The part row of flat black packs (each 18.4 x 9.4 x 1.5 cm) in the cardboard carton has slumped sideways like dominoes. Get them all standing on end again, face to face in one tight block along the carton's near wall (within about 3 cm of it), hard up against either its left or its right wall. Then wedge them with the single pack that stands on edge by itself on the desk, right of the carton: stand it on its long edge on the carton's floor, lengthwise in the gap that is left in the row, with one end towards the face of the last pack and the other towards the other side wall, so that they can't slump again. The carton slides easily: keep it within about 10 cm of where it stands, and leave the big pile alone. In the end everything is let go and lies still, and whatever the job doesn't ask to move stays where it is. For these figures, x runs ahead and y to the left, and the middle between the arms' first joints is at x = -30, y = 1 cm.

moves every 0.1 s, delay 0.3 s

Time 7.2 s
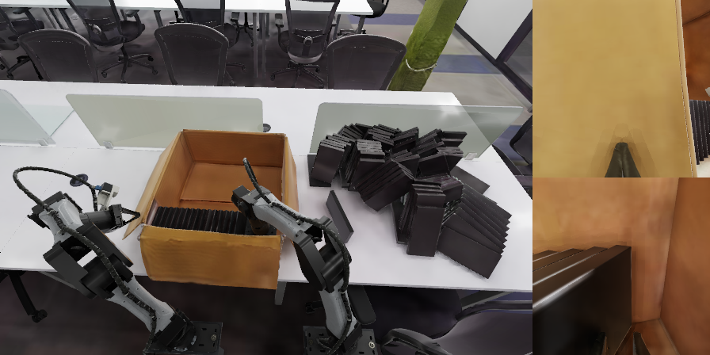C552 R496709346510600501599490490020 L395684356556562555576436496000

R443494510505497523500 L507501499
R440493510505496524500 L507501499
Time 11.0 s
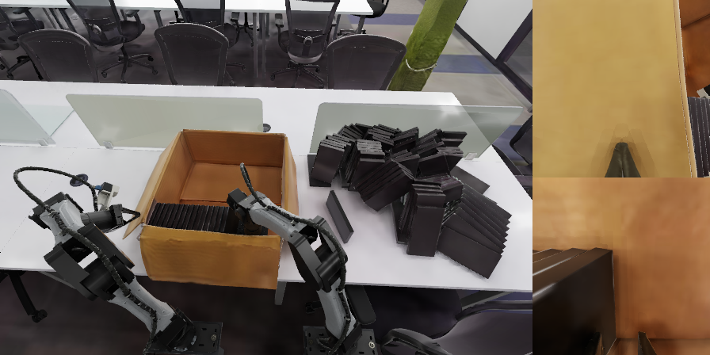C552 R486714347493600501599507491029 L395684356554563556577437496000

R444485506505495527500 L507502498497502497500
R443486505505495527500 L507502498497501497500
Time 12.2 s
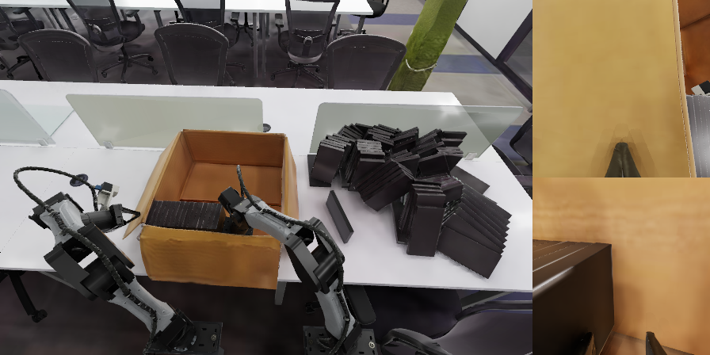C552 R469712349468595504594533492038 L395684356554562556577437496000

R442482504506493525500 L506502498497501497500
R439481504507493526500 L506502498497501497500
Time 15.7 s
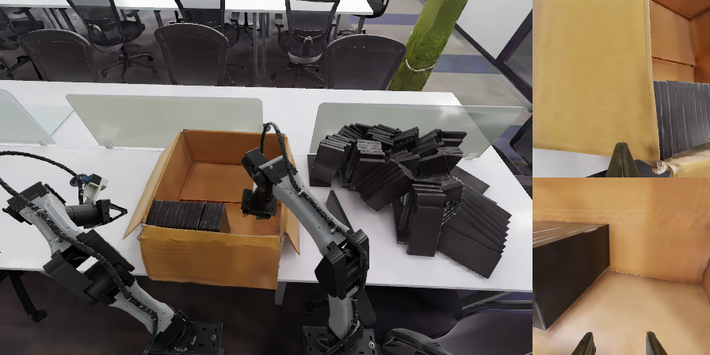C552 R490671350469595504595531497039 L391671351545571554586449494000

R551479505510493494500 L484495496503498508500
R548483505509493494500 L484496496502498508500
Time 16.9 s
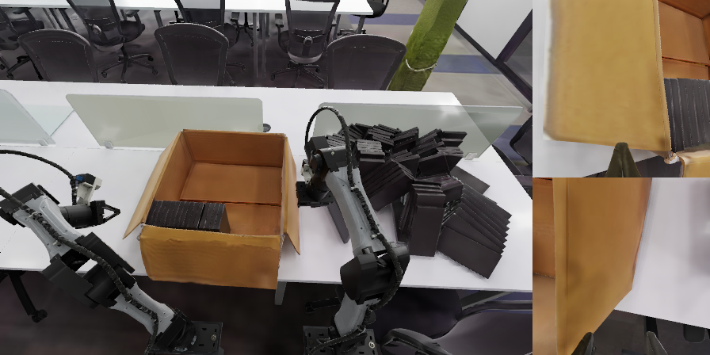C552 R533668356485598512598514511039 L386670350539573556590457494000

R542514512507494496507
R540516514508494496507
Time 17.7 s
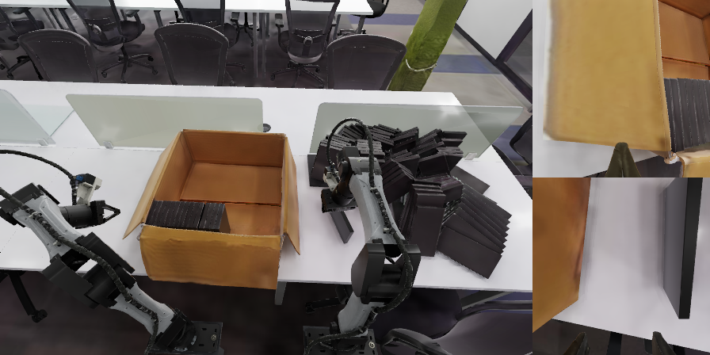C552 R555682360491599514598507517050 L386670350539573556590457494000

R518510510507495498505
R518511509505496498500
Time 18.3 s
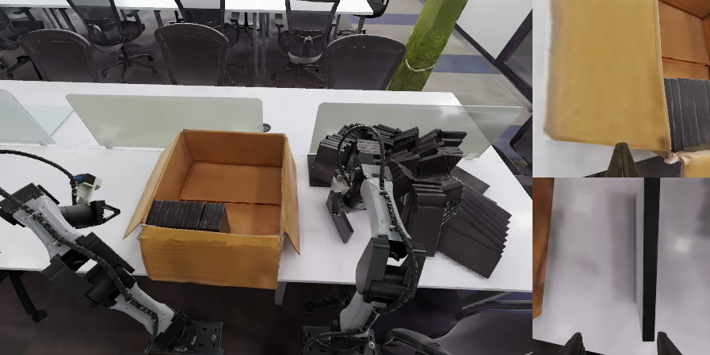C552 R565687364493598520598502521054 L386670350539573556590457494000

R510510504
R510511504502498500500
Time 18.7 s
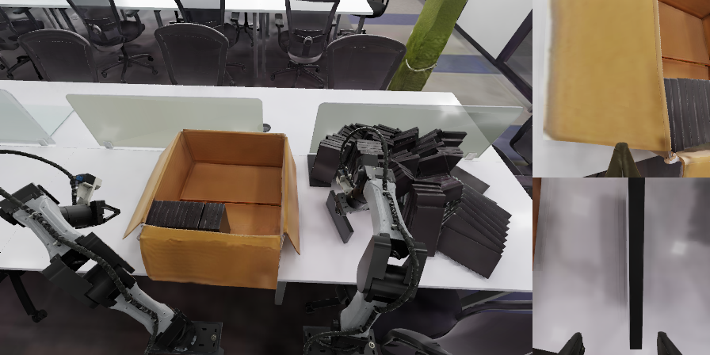C552 R567688365494597521598501522054 L386670350539573556590457494000

R505507502
R503505501
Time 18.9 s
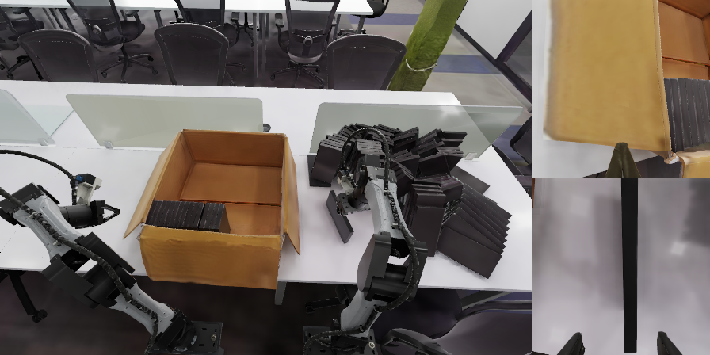C552 R568690365494597522597501522054 L386670350539573556590457494000

R502505500
R502505500
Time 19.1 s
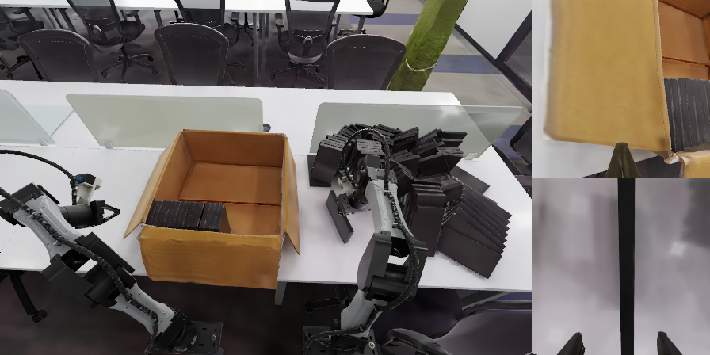C552 R569690365495597522597500523054 L386670350539573556590457494000

R502505500
R502503500
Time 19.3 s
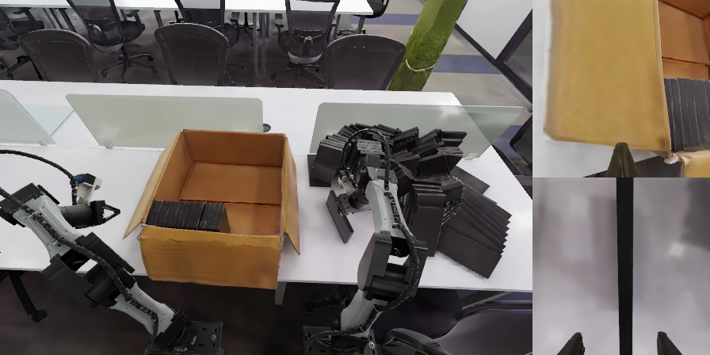C552 R569690365495597522597500523054 L386670350539573556590457494000

hold
hold
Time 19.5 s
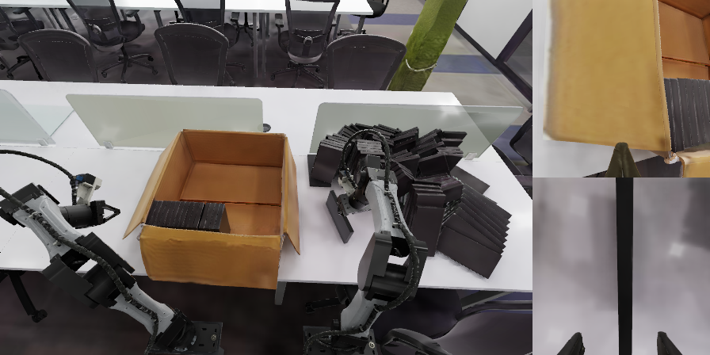C552 R570691365494597522597500523054 L386670350539573556590457494000

hold
hold
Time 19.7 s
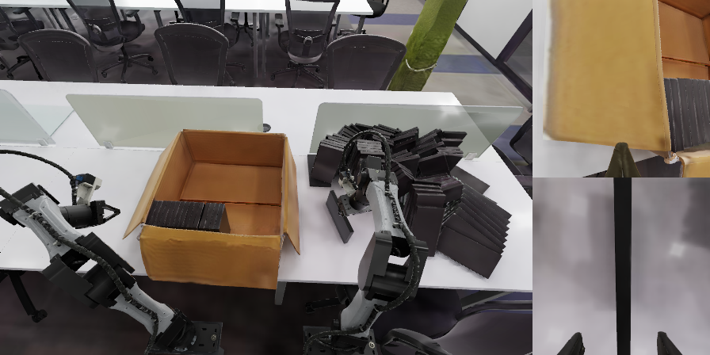C552 R570691365494597522597501523054 L386670350539573556590457494000

hold
hold
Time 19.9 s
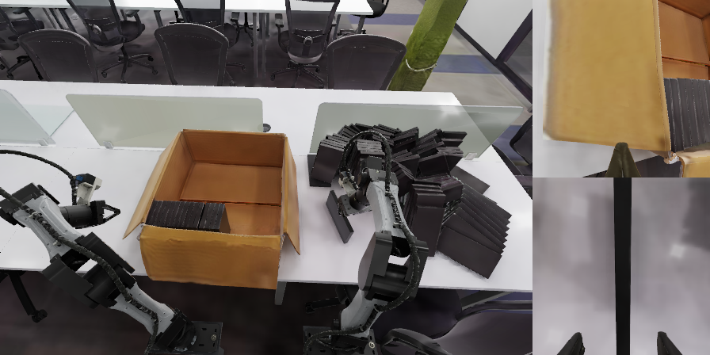C552 R570691366494597523597501524054 L386670350539573556590457494000

R499511502
R499523505
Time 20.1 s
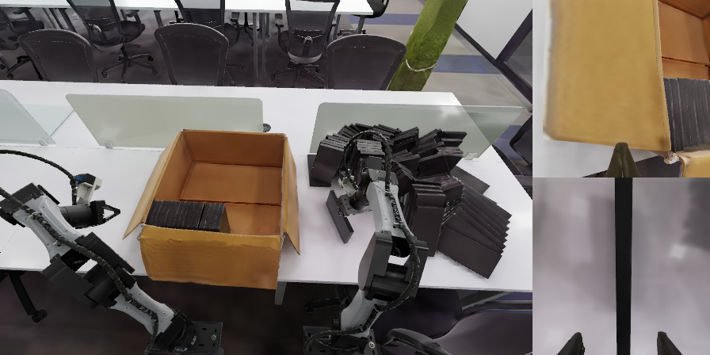C552 R570691366493597523597501524054 L386670350539573556590457494000

R499530507500500499494
R500529510500501499494
R501524511
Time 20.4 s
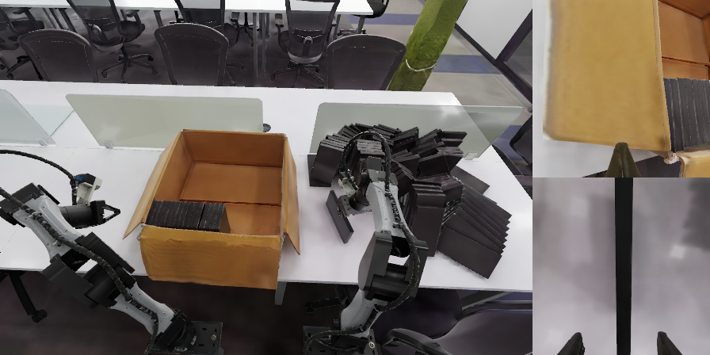C552 R570694365493597522597501524054 L386670350539573556590457494000

R501514510
R500512508
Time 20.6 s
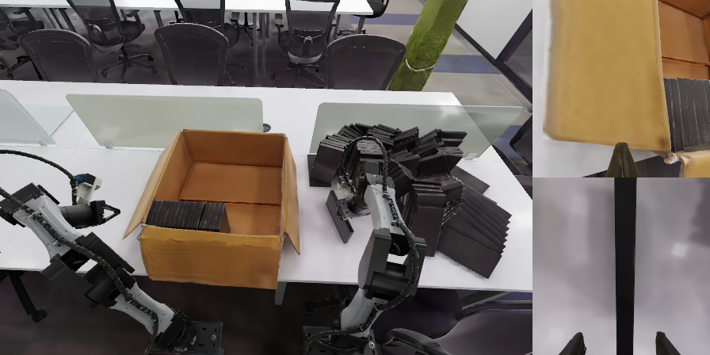C552 R570699365493598521597502524049 L386670350539573556590457494000

R500511507
R499513505
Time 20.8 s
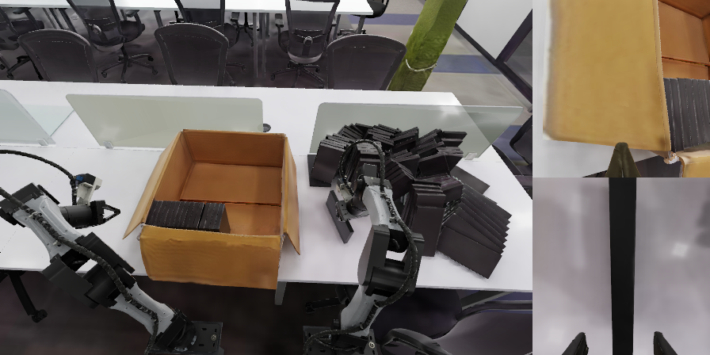C552 R570702367493597521597502524049 L386670350539573556590457494000

R499513504
R499512504
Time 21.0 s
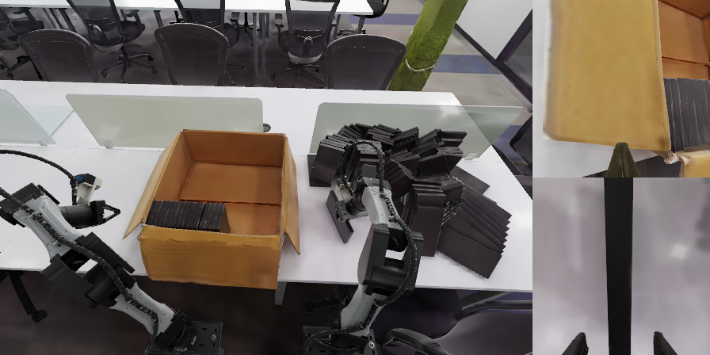C552 R570703367493597523597501524049 L386670350539573556590457494000

R498512505
R498512504
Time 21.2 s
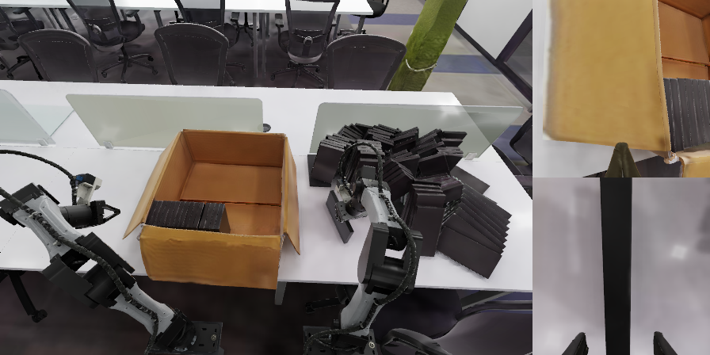C552 R570705368493597523597501524049 L386670350539573556590457494000

R498510503
R498506503
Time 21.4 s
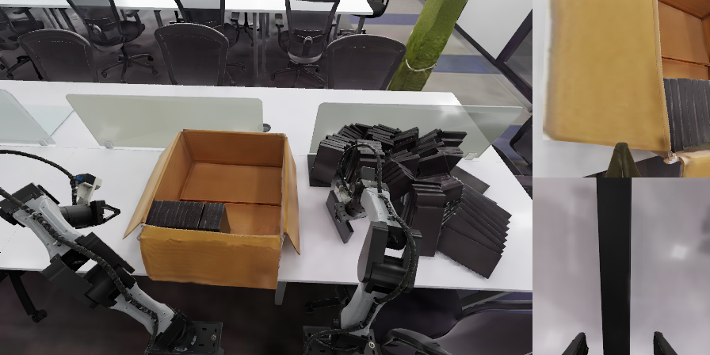C552 R570706368493597523597501524049 L386670350539573556590457494000

R498504502
R498503502
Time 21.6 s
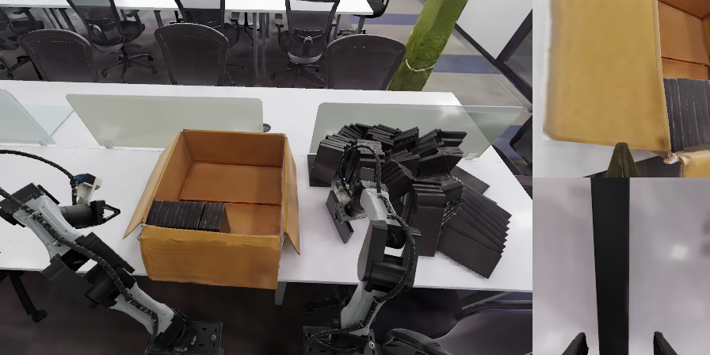C552 R570708368493597523597501523049 L386670350539573556590457494000

R498503501
R497503501
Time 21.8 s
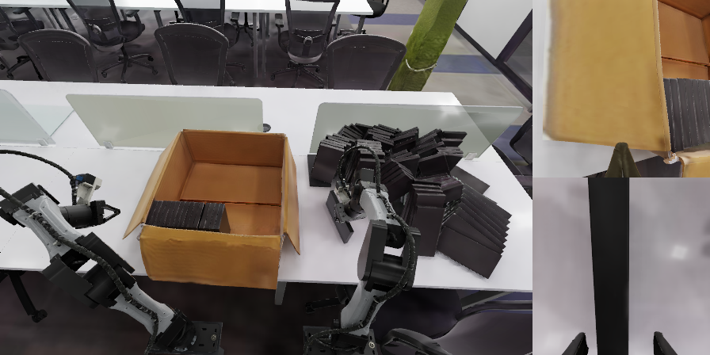C552 R570708369493597523597501523049 L386670350539573556590457494000

R498503501
R499502501
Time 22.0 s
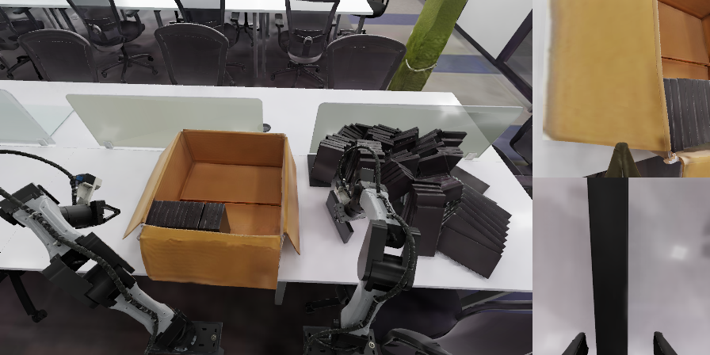C552 R570708369493597523597501523049 L386670350539573556590457494000

hold
R502499501
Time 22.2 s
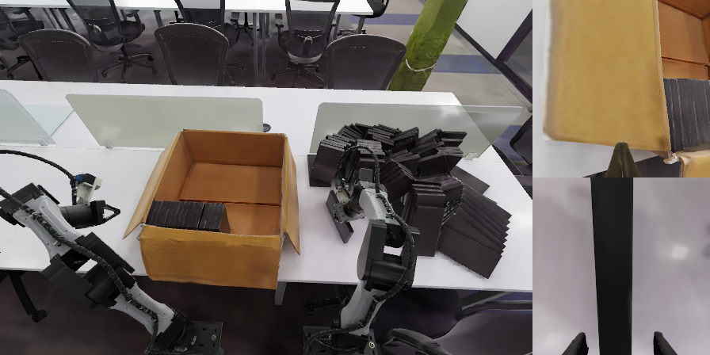C552 R570709369493597523597501523049 L386670350539573556590457494000

hold
hold
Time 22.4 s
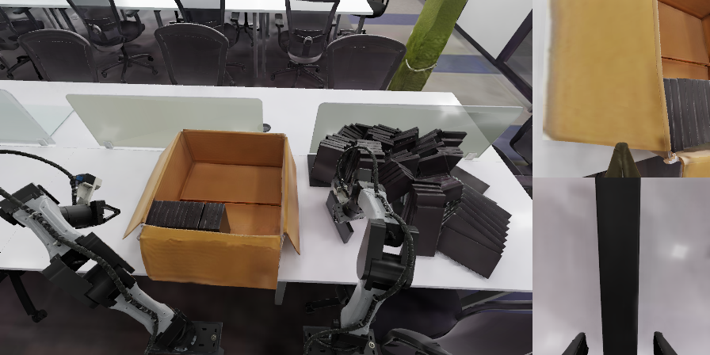C552 R570709369494597522597501523049 L386670350539573556590457494000

hold
hold
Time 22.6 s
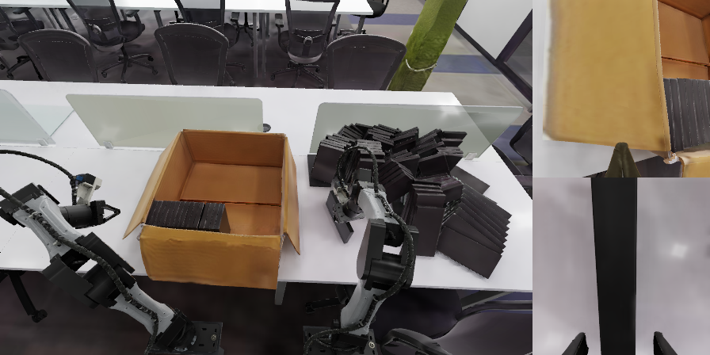C552 R570709369494597522597501523049 L386670350539573556590457494000

R500499501501499500460
R500499501501499500460
R500499501501500500470
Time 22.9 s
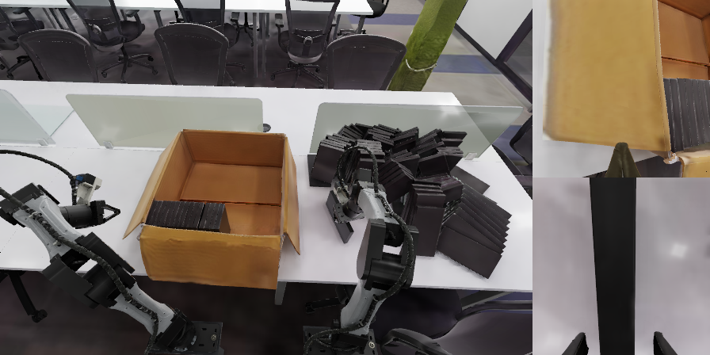C552 R570709369494597522597501523049 L386670350539573556590457494000

R500499501501500500486
R500499500501500500486
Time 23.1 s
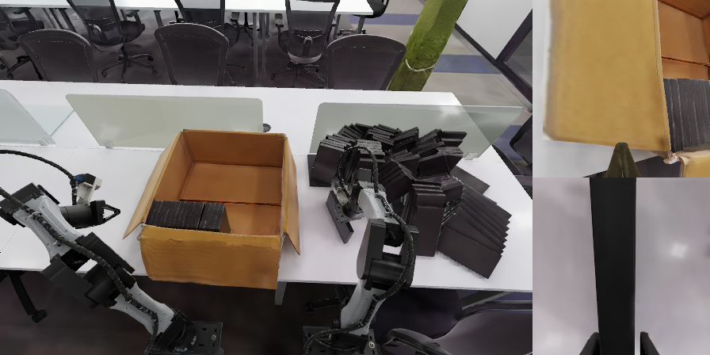C552 R570709369494597522597500523014 L386670350539573556590457494000

R500499500501500500486
R499478498501498500490
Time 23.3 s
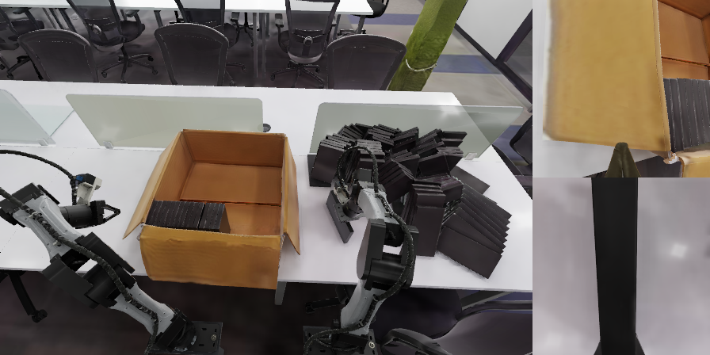C552 R570709369494597522597500523014 L386670350539573556590457494000

R499457496502496500490
R497436494503491500490
R495421491505487499490
R492416485505483500490
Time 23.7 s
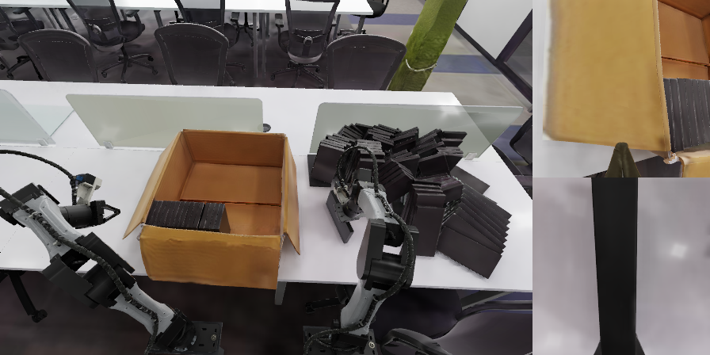C552 R570707369494598521597501523014 L386670350539573556590457494000

R490418480503480500490
R487424476501479500490
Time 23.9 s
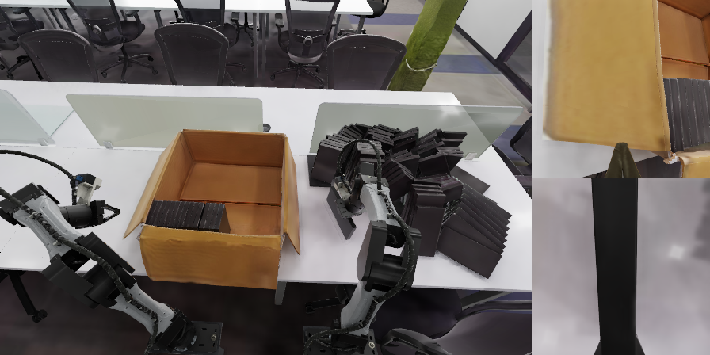C552 R570696370495597525596498528014 L386670350539573556590457494000

R485428473501478500490
R477439469500477499490
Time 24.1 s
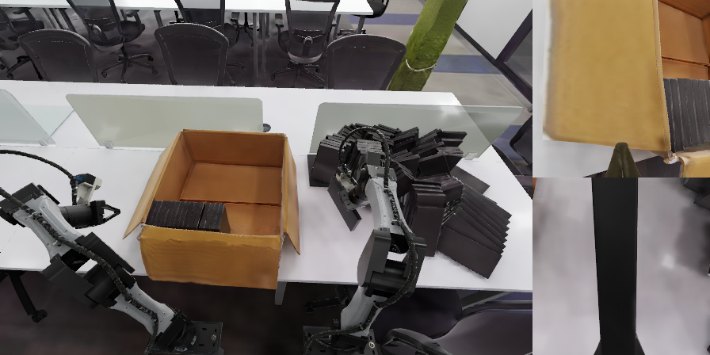C552 R569683371494596529593495536014 L386670350539573556590457494000

R469448467500475499490
R460464466500475498490
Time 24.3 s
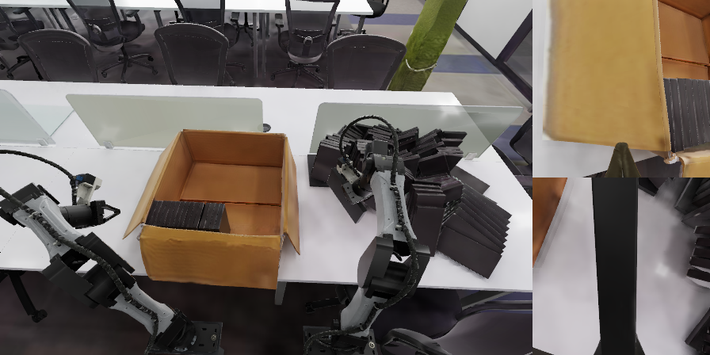C552 R568671370493595531589492545015 L386670350539573556590457494000

R455471466501476498490
R461477470502480499490
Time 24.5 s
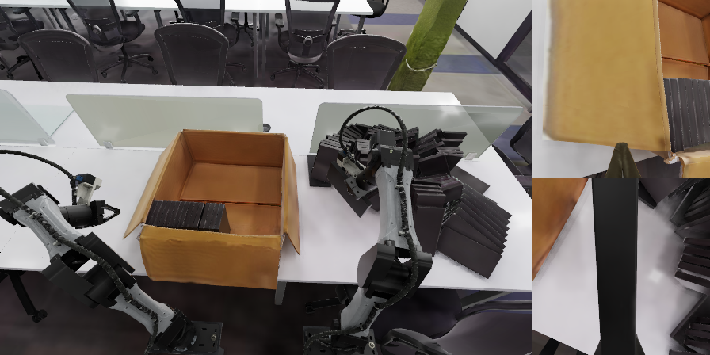C552 R565662367491594532583489554015 L386670350539573556590457494000

R463478473504482498490
R463479475505482498490
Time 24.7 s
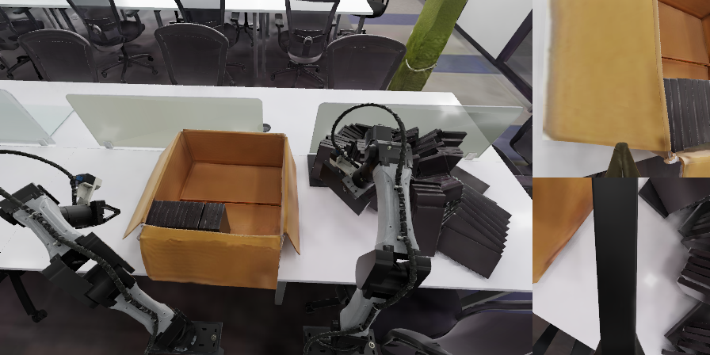C552 R558658364489594531576488564015 L386670350539573556590457494000

R465481477505483498490
R464484478505483497490
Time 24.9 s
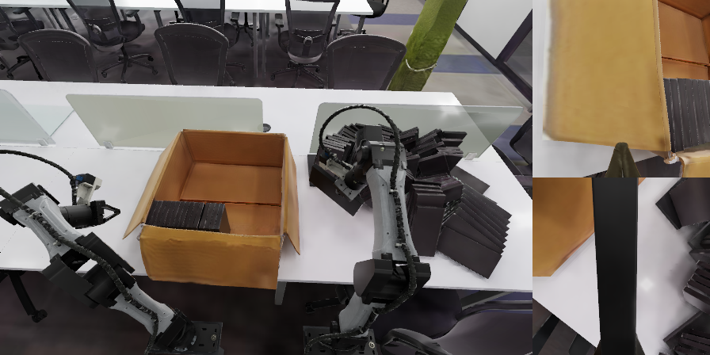C552 R552656361487594531569486571015 L386670350539573556590457494000

R464486479505484496490
R466488480504485496490
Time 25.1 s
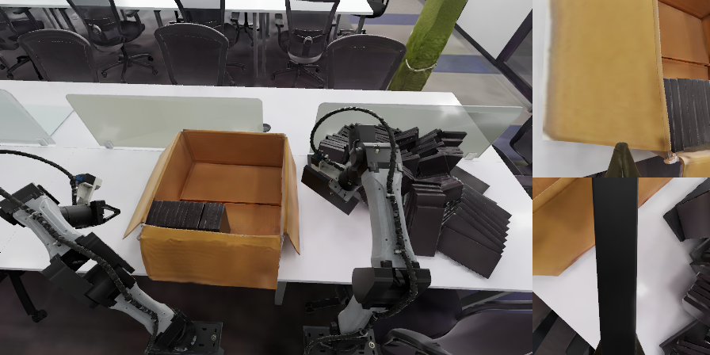C552 R545653359484593533561483577015 L386670350539573556590457494000

R465490482504485496490
R465491485504485496490
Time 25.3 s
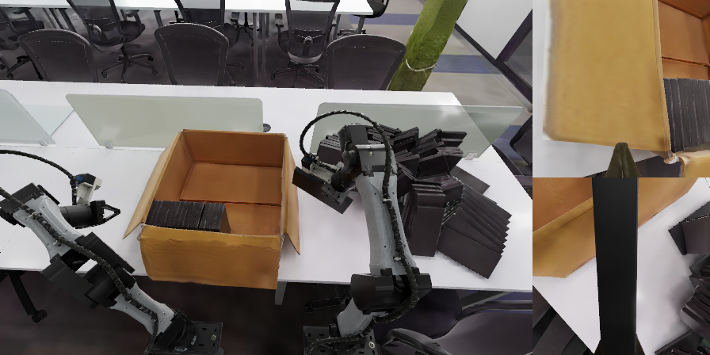C552 R539651357483593534554480582015 L386670350539573556590457494000

R463491486504485496490
R461491489505484497490
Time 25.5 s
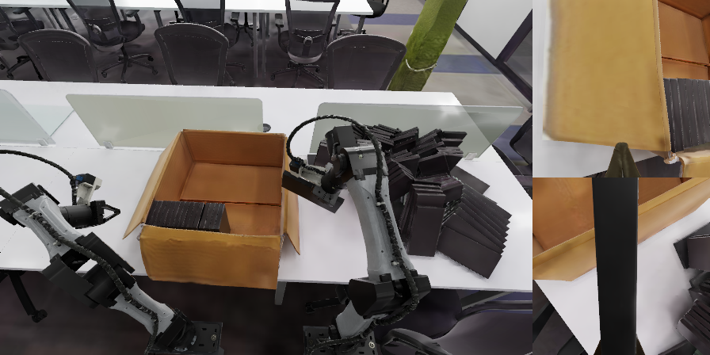C552 R532650355482592534546478586015 L386670350539573556590457494000

R461492492505485497490
R460496495504485497490
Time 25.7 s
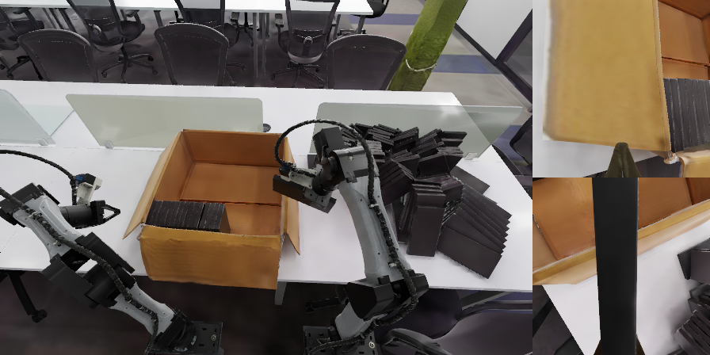C552 R525650353480592533537476590015 L386670350539573556590457494000

R472498499502490497490
R471499499501491498490
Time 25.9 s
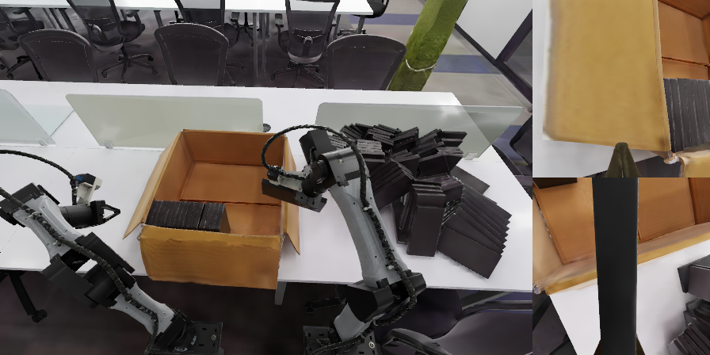C552 R518648351478592533529473592015 L386670350539573556590457494000

R470500499501491499490
R466501496500490499490
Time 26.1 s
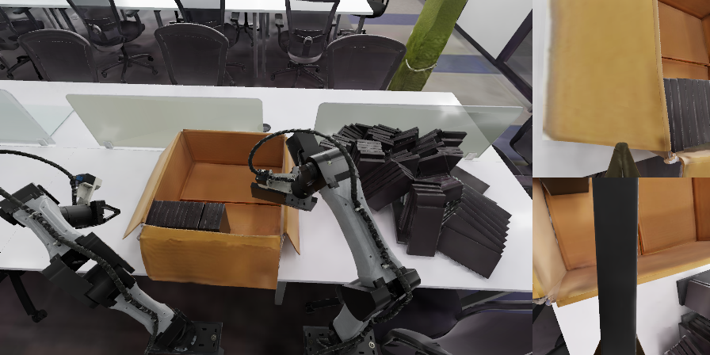C552 R511649350477592532521472594015 L386670350539573556590457494000

R473501495500492499490
R479501497499495500490
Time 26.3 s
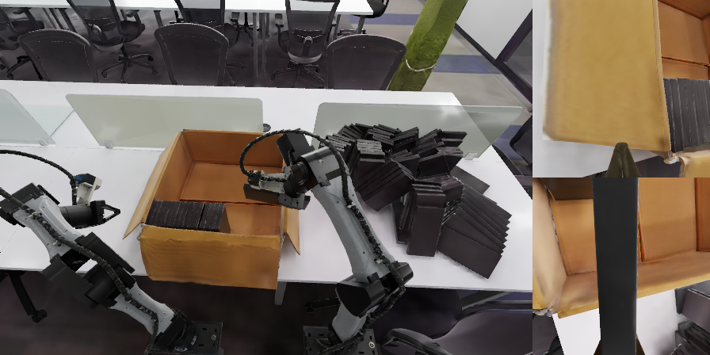C552 R507649351476592532517471594015 L386670350539573556590457494000

R484502497498497501490
R484502497498497501490
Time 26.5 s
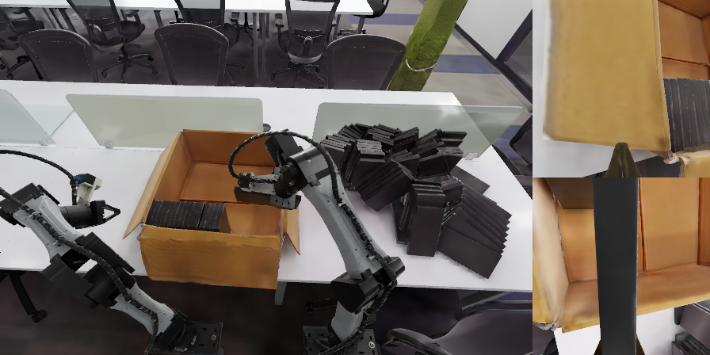C552 R501649350475592530511472595015 L386670350539573556590457494000

R485502497497498502490
R486501496497498502490
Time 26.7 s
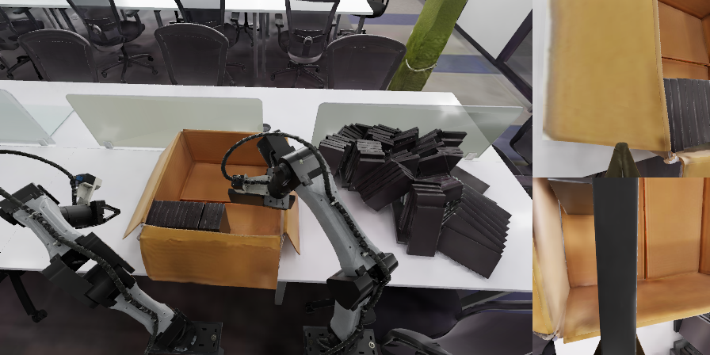C552 R498650350474592529509472596015 L386670350539573556590457494000

R488500496497499502490
R489500495497499503490
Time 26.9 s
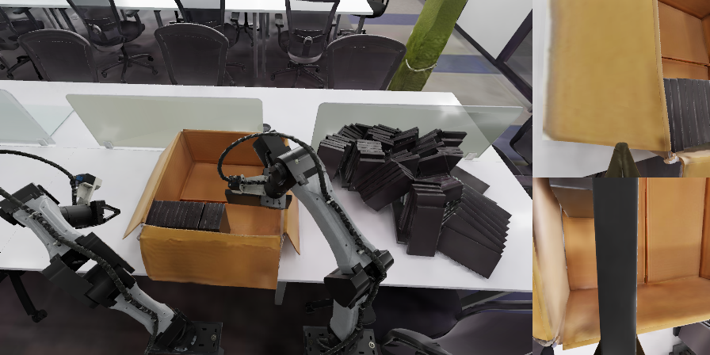C552 R496651350474592528507473596015 L386670350539573556590457494000

R489501494496499503490
R489502494496500503490
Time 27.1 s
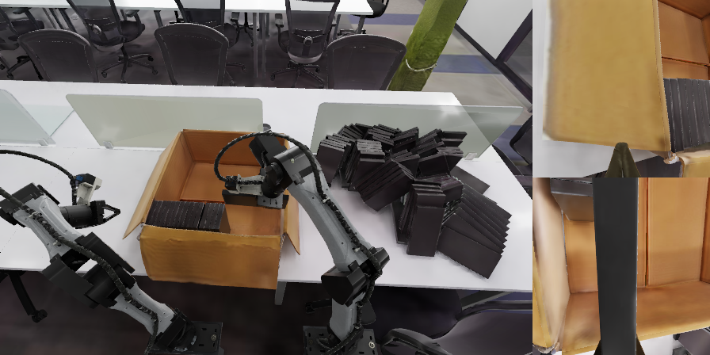C552 R494651351473592528507473596015 L386670350539573556590457494000

R489502495496500503490
R492501496497500503490
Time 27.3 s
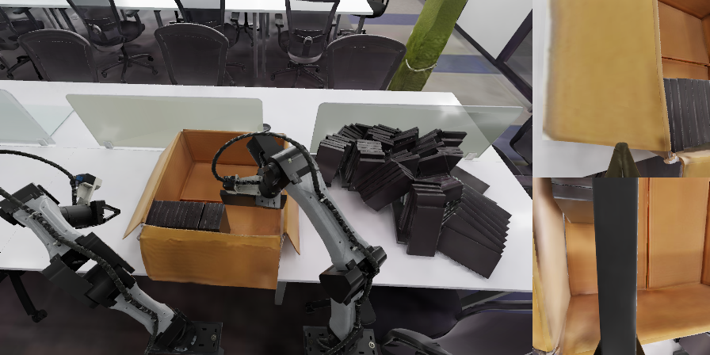C552 R493651351473592527507474596015 L386670350539573556590457494000

R495499497498500503490
R496497497
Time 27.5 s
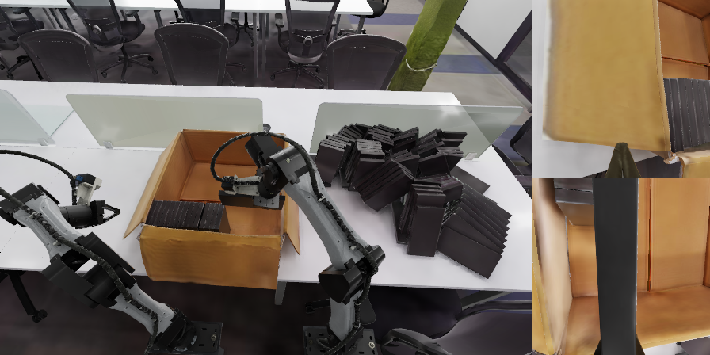C552 R492652350472593526507475597015 L386670350539573556590457494000

R496497497
R496497497
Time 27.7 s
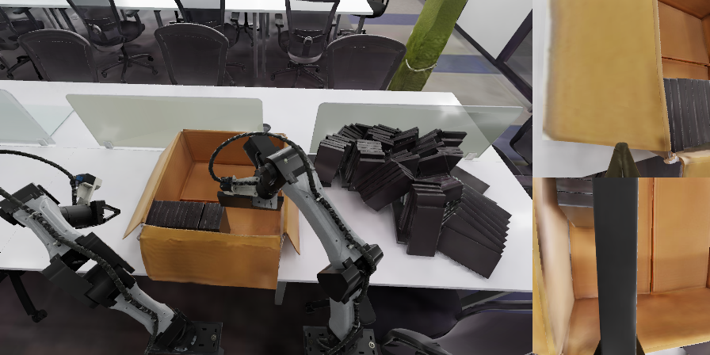C552 R492653350472593525507476597015 L386670350539573556590457494000

R497497497
R498498498
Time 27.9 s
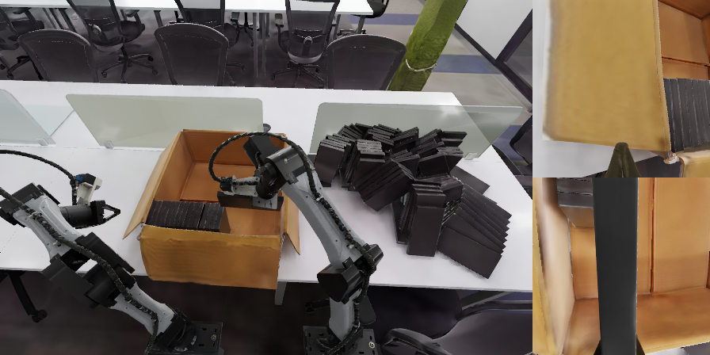C552 R491653350472593525507476597015 L386670350539573556590457494000

R498498499
R499498499
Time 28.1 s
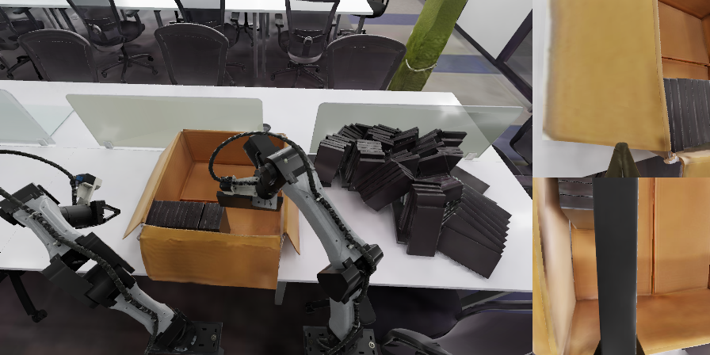C552 R491652350471593524507477597015 L386670350539573556590457494000

hold
hold
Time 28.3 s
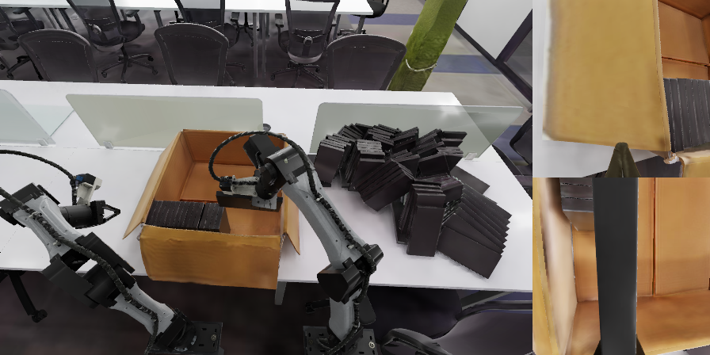C552 R491652350470592524507477597015 L386670350539573556590457494000

hold
hold
